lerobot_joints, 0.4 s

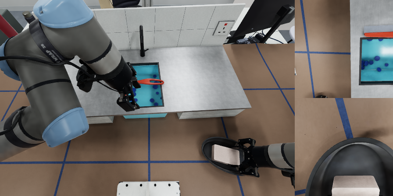R joints 14 -108 109 -28 95 -171, 215 -383 29, 10 32 -94, -96 28 0, 77. L joints -36 -132 -114 -85 -123 196, 385 32 291, -1 -34 -94, 100 -2 0, 80. Camera 154 -2 700, 49 0 -87, -2 -100 -1
{"right_j1.pos": 13.7, "right_j2.pos": -107.8, "right_j3.pos": 109.2, "right_j4.pos": -28.1, "right_j5.pos": 95.3, "right_j6.pos": -171.4, "right_grip.pos": 87, "left_j1.pos": -36.1, "left_j2.pos": -131.9, "left_j3.pos": -113.8, "left_j4.pos": -85.3, "left_j5.pos": -122.6, "left_j6.pos": 196.1, "left_grip.pos": 91}

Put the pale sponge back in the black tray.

{"right_j1.pos": 14.5, "right_j2.pos": -111.5, "right_j3.pos": 114.4, "right_j4.pos": -29.7, "right_j5.pos": 96.1, "right_j6.pos": -171.8, "right_grip.pos": 88, "left_j1.pos": -36.1, "left_j2.pos": -131.9, "left_j3.pos": -113.8, "left_j4.pos": -85.3, "left_j5.pos": -122.6, "left_j6.pos": 196.1, "left_grip.pos": 92}
